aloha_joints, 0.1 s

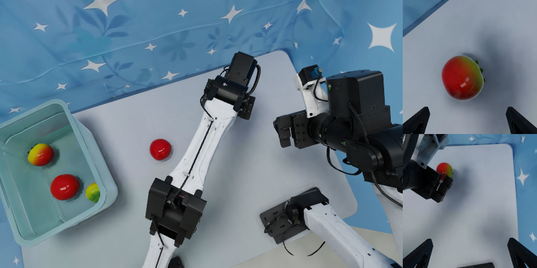R joints -9 57 70 -74 0 0, 217 -264 244, 48 -7 -87, -15 -99 0, 94. L joints -49 140 132 -63 -3 -6, 371 -183 86, 26 -21 -94, -67 -74 -2, 94. Camera 149 4 754, 24 -11 -96, -42 -91 0
[-0.853, 2.445, 2.307, -1.092, -0.054, -0.109, 0.99, -0.150, 0.991, 1.225, -1.295, 0.003, -0.007, 1.00]

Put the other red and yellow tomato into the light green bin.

[-0.850, 2.451, 2.327, -1.055, -0.071, -0.139, 1.00, -0.150, 0.991, 1.225, -1.295, 0.003, -0.007, 1.00]
